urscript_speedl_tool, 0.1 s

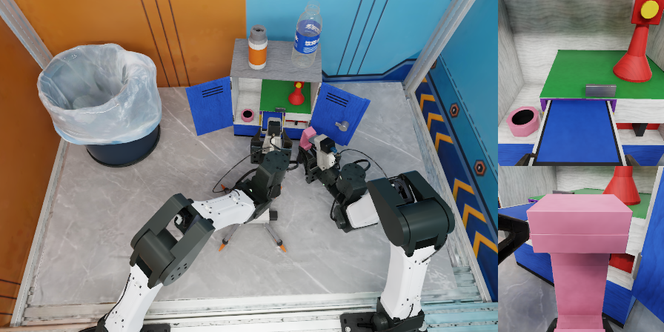R 162 778 469, -51 8 86, 86 0 51, 26. L 63 728 489, 8 13 99, 100 0 -8, 60. Camera 860, 0 88 47, 100 0 0

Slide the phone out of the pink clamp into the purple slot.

speedl(in_tool([0.005, 0.000, -0.001, 0.00, 0.00, 0.00]), a=5) # right
rq_move(212) # right
speedl(in_tool([0.008, 0.001, 0.027, 0.00, 0.00, 0.00]), a=5) # left
rq_move(122) # left
